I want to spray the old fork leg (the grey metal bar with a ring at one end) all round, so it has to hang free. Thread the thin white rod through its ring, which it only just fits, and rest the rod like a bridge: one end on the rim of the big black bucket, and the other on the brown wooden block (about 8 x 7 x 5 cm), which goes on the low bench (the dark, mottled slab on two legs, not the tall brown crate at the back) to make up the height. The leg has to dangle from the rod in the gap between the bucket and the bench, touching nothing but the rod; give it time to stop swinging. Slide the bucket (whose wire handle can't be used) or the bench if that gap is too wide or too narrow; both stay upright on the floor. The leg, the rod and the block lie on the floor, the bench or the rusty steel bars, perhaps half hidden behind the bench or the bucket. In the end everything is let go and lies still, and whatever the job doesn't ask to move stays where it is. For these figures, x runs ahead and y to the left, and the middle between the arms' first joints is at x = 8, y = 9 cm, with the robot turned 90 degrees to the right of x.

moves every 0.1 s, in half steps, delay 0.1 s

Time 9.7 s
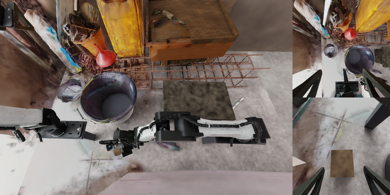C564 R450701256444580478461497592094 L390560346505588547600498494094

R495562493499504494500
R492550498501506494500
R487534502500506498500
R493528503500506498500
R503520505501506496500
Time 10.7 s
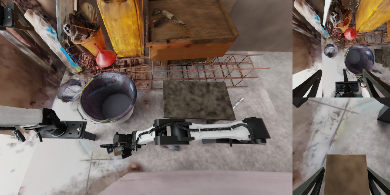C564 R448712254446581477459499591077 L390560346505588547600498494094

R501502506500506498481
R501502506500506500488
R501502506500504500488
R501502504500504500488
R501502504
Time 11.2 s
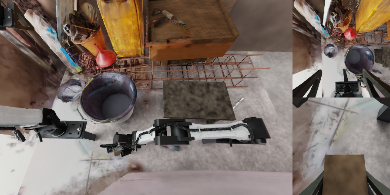C564 R448712254446581478461499592071 L390560346505588547600498494094

R501502504
R501502504
R501502504
R501496504
R501492504
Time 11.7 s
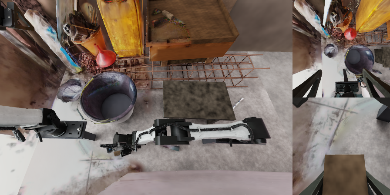C564 R448712254446581478461500592071 L390560346505588547600498494094

R505470507
R509448508
R514420511
R506392511
R488382508501498506490
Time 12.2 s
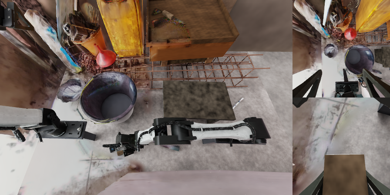C564 R457711255451585480462501593071 L390560346505588547600498494094

R462376505499498514490
R444386503500498520490
R446404503498496520490
R453422503499496516490
R457430501499496516490
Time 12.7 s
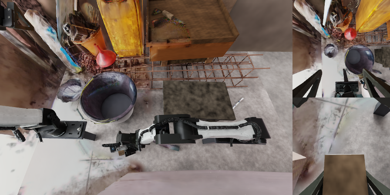C564 R457704255452585480463501593071 L390560346505588547600498494094

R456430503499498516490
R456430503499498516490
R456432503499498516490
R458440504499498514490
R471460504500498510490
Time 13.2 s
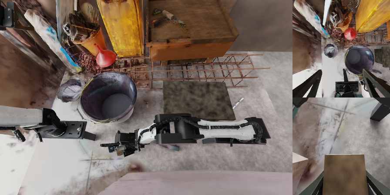C564 R453697255448583480463499593070 L390560346505588547600498494094

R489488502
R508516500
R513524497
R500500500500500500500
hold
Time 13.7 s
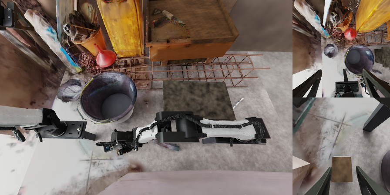C564 R450693255445581480462497593058 L390560346505588547600498494094

hold
hold
R506508501500500500536
R512516502500500500536
R525532505498502498519
R539550508
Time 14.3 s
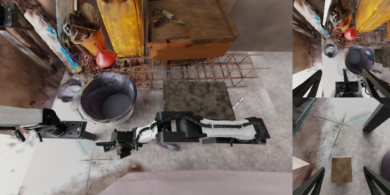C564 R450693256443580480463497593093 L390560346505588547600498494094

R545568507499502494500
R542580504499502494500
R531598498499502494500
R526616495498502489500
R516610493498502491500
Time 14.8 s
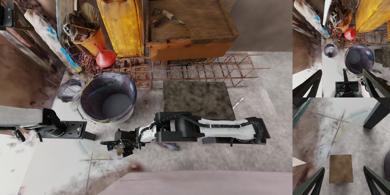C564 R452701257443580480463497593093 L390560346505588547600498494094

R510590492499502494500
R512568490500502492500
R516560491500502492500
R526554491498502487500
R534554493499502485500
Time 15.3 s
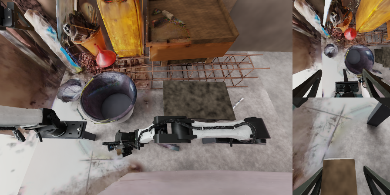C564 R448707257440578480463496593093 L390560346505588547600498494094

R536552493499502485500
R537552491499502485500
R537552491499502485464
R537552491499502485464
R535548497501504486481
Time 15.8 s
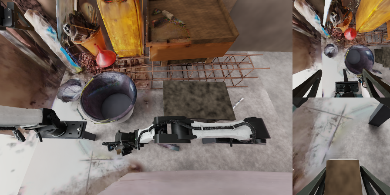C564 R449708256441578479463497593071 L390560346505588547600498494094

R536542501503504486488
R536542501503504486488
R536542503503504486488
R536542503503504486490
R536542503503504486490
R536542501503504486490
R536542503503504486490
R536536503503504486490
R534530503502504488490
R538508504502504488490
R544486505502504488490
R547456508502502488490
R542428506502500488490
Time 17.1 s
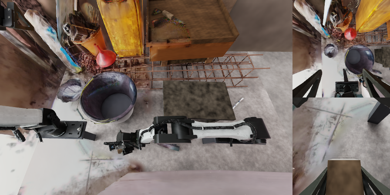C564 R453708257442579481465497594071 L390560346505588547600498494094

R522416504499498494490
R498406502
R472408498498496510490
R456410497497496514490
R444410497498496518490
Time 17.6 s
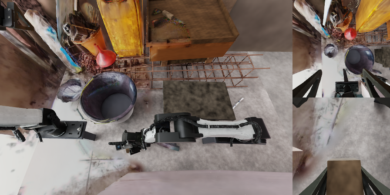C564 R464708257452586482465500594071 L390560346505588547600498494094

R442410496498496520490
R442410496498496520490
R442410496498496520490
R441412498498496520490
R444422497498498520490
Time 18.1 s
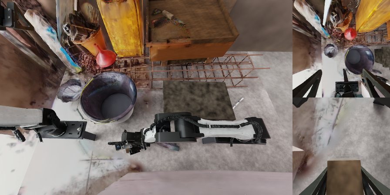C564 R463704257451585482465500594071 L390560346505588547600498494094

R458442497497498516490
R476468497498498510490
R492492498
hold
hold
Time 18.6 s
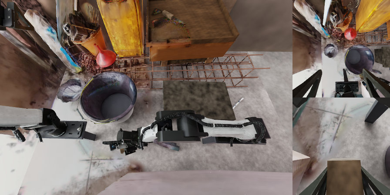C564 R457696257447582480464499593071 L390560346505588547600498494094

R498502502
R498502502
R500504502
R500504502
R502506502
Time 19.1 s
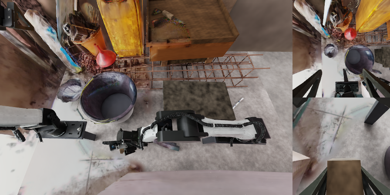C564 R457696257445581480464498593071 L390560346505588547600498494094

R504506503
R504506501
R504506501
R504506501
R504506501
R504506501
R504506501
R514498509
R525490515498500498490
R550466533497500495490
R556430546496498499490
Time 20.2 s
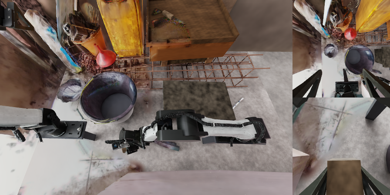C564 R465700259450584480465501594070 L390560346505588547600498494094

R547386559496500507490
R532364564496500518490
R532364566498504518490
R544376566501506515490
R553390570502508511490
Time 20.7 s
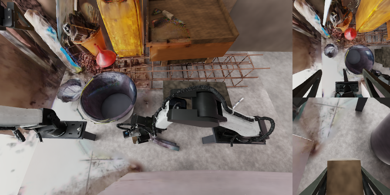C564 R480682274449584482470503595071 L390560346505588547600498494094

R557396573504512509490
R555398579503516507490
R555400581503518507490
R552414574501518504490
R555434560496514499490
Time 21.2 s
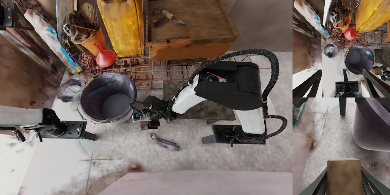C564 R491663292442581492484498599070 L390560346505588547600498494094

R559454549493512493490
R549474522492506490490
R553476521492506490490
R558474526491506492490
R568468538489508494490
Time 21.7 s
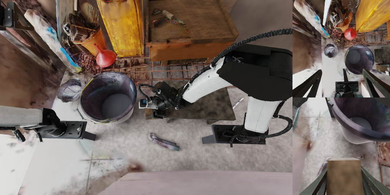C564 R500657302443582496492500600070 L390560346505588547600498494094

R551472531493506494490
R550476526493504496490
R557482522493500496490
R570482529493502496490
R554484523493502496490
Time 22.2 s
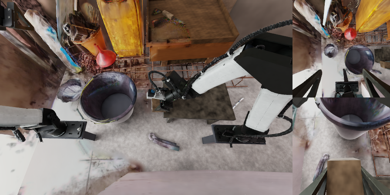C564 R510652314442582499501501600070 L390560346505588547600498494094

R553484521496498497490
R555486519498496500490
R564486525498496500490
R565500530500498500490
R551510519
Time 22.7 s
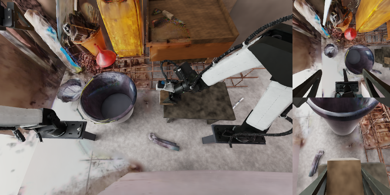C564 R521651325442581505506498600070 L390560346505588547600498494094

R536516501498492500490
R520524490496492499490
R510532482494494499490
R504538480492494498490
R504538482492496498490
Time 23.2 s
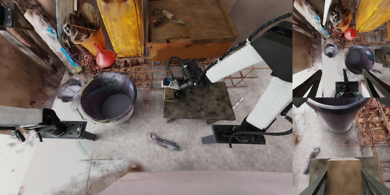C564 R526654327442581506505496600070 L390560346505588547600498494094

R503528484494496501490
R501524486494496501490
R501526484494496501490
R503530484492496498490
R503528484492498498490
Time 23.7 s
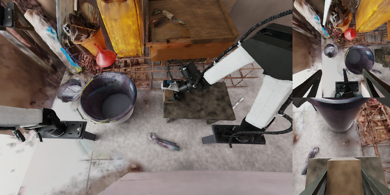C564 R526657327441581506504496600070 L390560346505588547600498494094

R503524484492498498490
R503518484492498500490
R503516484492498500490
R504516482492498498490
R504516480490498498490
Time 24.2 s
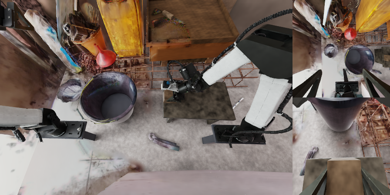C564 R526658327441580506504495600070 L390560346505588547600498494094

R506518481490498498490
R506516481490498498490
R504516480490498498490
R504516480493498496490
R504516480493498496490
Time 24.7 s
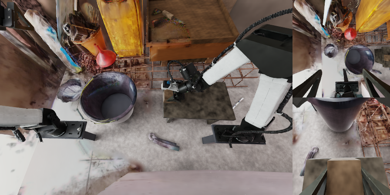C564 R526658327440580506504496600070 L390560346505588547600498494094

R506516483493498496490
R504512493496500497525
R500506500500500498525
R500506502500500498518
hold
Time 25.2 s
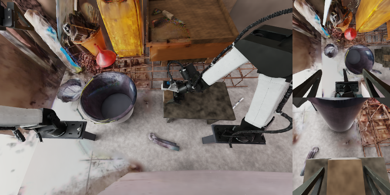C564 R526659327440580505504496600093 L390560346505588547600498494094

R506486501 L511510494498504502486
R512470500 L524518491494508501486
R523444499 L543534478489514504492
R533420499 L555542470487518505500
R536414495498502498500 L554542464486518507500
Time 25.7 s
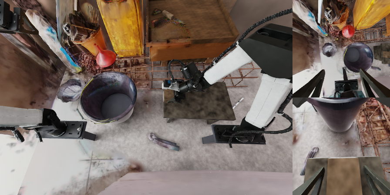C564 R527653329439579507504494600093 L396566345509591540599497485080

R549434492495508497500 L551538461490516510500
R562458484489512494500 L549538459490516510500
R571472482487516493500 L552544455490518510500
R553478482489512494500 L533528470494512509500
R554484486491516496500 L531530470496512509500
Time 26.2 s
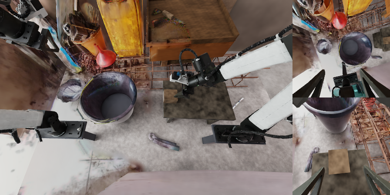C564 R536643331439578512513495599093 L409576337510596528595499469080

R561494490491522496500 L535532468496514509500
R577498495491530496500 L547544461494520509500
R558494497494524499500 L532530472496514507500
R553492501496526499460 L530530473499512506500
R556492503496528499460 L536534473501514506500
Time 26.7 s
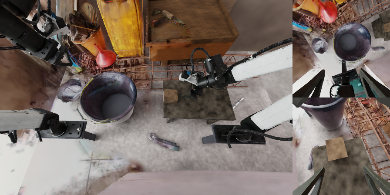C564 R547644330442579517526499597075 L418584331509597520590500457080

R568494508498534502466 L548546463498520508500
R551490510500528500486 L534532472501514506500
R549490510502526500493 L531530478501512504500
R553490513502528500500 L535534477504514503500
R569492514502536500500 L546546466501520504500
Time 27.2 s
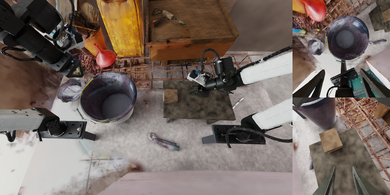C564 R558645331445580524542502591041 L427593324509599515583501444080

R553492511502528500500 L536534475502514502500
R551492510502526498500 L535530479504512503500
R556492514502528498500 L541536478504514503500
R569494512502534498500 L550550467501520506500
R553494511503528496500 L537540477499514506500
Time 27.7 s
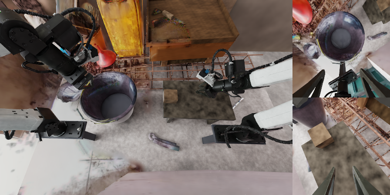C564 R570646332450580534559503581041 L437601317510599511572501431080

R553494509503526496500 L537540481501512506500
R559494512503528496500 L541544480501514506500
R575498513501536494500 L550556467500520508500
R555496509501526494500 L537544477500514508500
R557498510501526494500 L539542479503512507500
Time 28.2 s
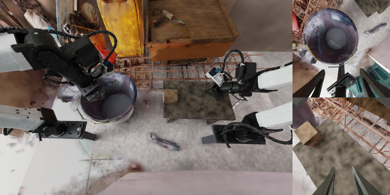C564 R581647334456580541572504569041 L447610310508599507561501421080

R567498510501530494500 L543544480505514507500
R582500509501536494500 L549556471504518509500
R560502504499528494500 L535546477502514509500
R558504504499526494500 L537544481504512509500
R565508503497528493500 L543544480507514507500
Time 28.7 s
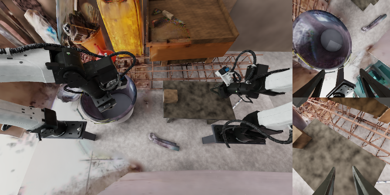C564 R592647336464579549582502557041 L456618304506600507552503414080

R581510502495536495500 L551554472508518512500
R561512500495528495500 L541540478507514507500
R561512502495528495500 L542538484507512506500
R569512504497530495500 L552536486509514504500
R585514505497538495500 L562548478511518506500
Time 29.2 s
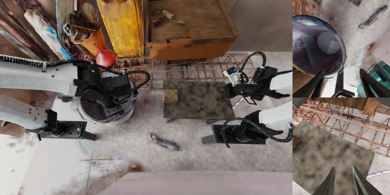C564 R603649336473580554591503541041 L464628298501600507540506409080

R568508508497530495500 L552534484509514504500
R567506510499528494500 L556532487510514502500
R575506513501530494500 L558532487510514502500
R589510512501538494500 L567546481509518504500
R573506515501530494500 L550536484509516504500
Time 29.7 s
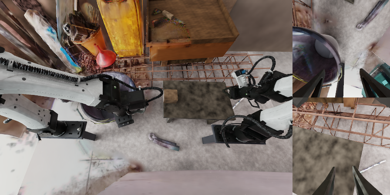C564 R615652336482580557597505524041 L475638292499600509528509405080

R573506515501530494500 L548538485507516504500
R579508514501532494500 L551542488507516504500
R589514512501538496500 L563554482509520506500
R573510511501530494500 L546544485507518506500
R573512511501532494500 L544544484507520504500
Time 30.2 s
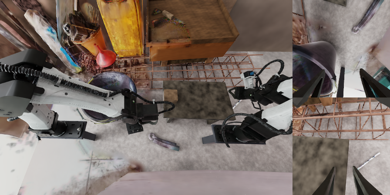C564 R626656337491580560600506506041 L485648287497599510519511402080

R576516509501534494500 L546546485505520503500
R586524507501540496500 L557560481505524503500
R574516507501532494500 L542548482505520505500
R574516509501532494500 L538550483503520505500
R576520509502534492500 L542552482504522503500
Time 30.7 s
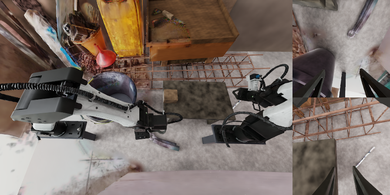C564 R636660337500579561599507491041 L492658283497599511508511401080

R582532507499540494500 L553566478502524502500
R569524504499534494500 L537554481501520504500
R569524504499534494500 L535556479499520504500
R573528505500538492500 L537556477495522503500
R577542501497542493500 L549570471494526501500
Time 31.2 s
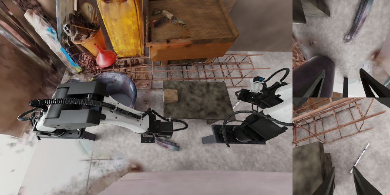C564 R645667337509579560596508474041 L502668279499599511498511401080

R566532499497536493500 L531558476495522503500
R566532499498536491500 L528562471491524502500
R567536499498538491500 L533564468489524502500
R570550496496542491500 L546576463486528499500
R558538494496536491500 L531562468489522502500
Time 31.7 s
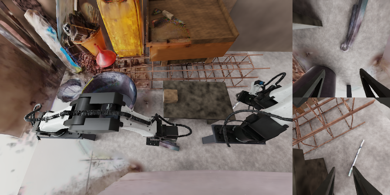C564 R652677337519581556590508458041 L510680276503600507486507401080

R559540492494540489500 L525564466487524502500
R561548490494544489500 L528566465485526501500
R561558490494546489500 L534572464484528499500
R552556486492544488500 L521564468485524501500
R546542487495538487500 L508548473489520502500
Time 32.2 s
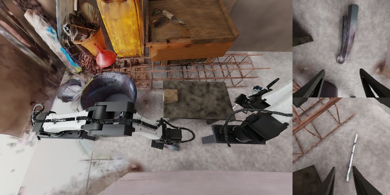C564 R659689334530582548580506440041 L517691271505600500474501403080

R540532492495534487500 L503532476491516502500
R536526495497528487500 L504526478493514503500
R531522496497526487500 L502524480493512503500
R527516495496522489500 L497524483493510503500
R524512495496520489500 L491524486495508505500
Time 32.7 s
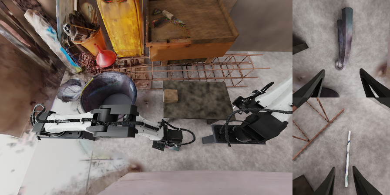C564 R662696333538582542572503430041 L519694269506600497469499405080

R523510497496518489500 L488522487495506505500
R521514496494518489500 L488520487497506505500
R519516496494518491500 L490518488497506505500
R519512496494516491500 L490518490497506505500
R519506496496514491500 L490516490497504505500
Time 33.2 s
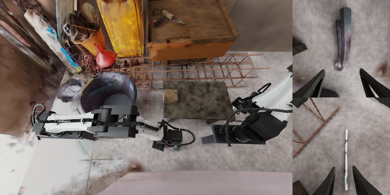C564 R663699332542582539568501426041 L519695269506600496467498406080

R517502495496510491500 L491510492
R515500497496510491500 L495504497
R515498497495508493500
R515498497495508493500
R515500499495508493500 L496498501
